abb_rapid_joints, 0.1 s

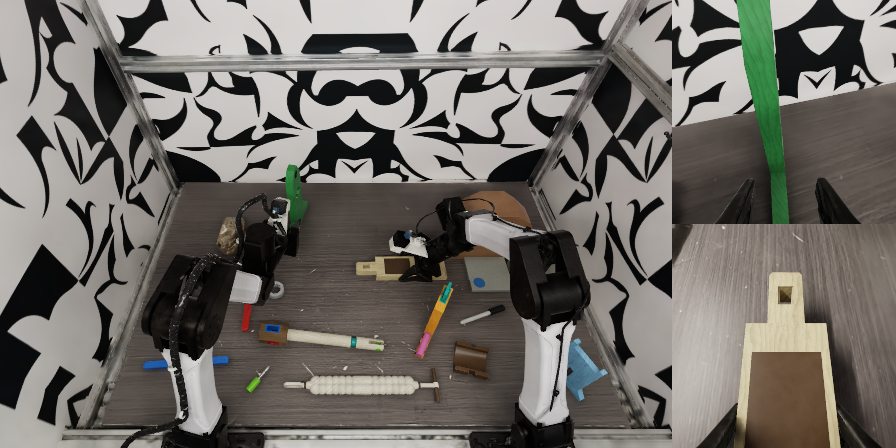R joints 11 125 87 -41 -43 -74, 408 -109 47, 0 70 -72, 100 -1 0, 60. L joints -12 111 49 52 1 3, 502 182 121, 94 -25 -24, -27 -96 -5, 42. Camera -126 59 882, 63 0 -78, 0 -100 0
T_ROB_R: MoveAbsJ [10.5,124.6,86.8,-41.3,-43.3,-74.1], vmax, fine, tool0;
T_ROB_R: g_MoveTo 59.7;
T_ROB_L: MoveAbsJ [-12.1,111.4,48.6,51.6,1.1,3.2], vmax, fine, tool0;
T_ROB_L: g_MoveTo 42.3;

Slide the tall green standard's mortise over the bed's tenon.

T_ROB_R: MoveAbsJ [10.5,124.6,87.4,-41.5,-43.6,-73.9], vmax, fine, tool0;
T_ROB_R: g_MoveTo 46.3;
T_ROB_L: MoveAbsJ [-11.8,114.1,50.8,51.4,-1.1,0.4], vmax, fine, tool0;
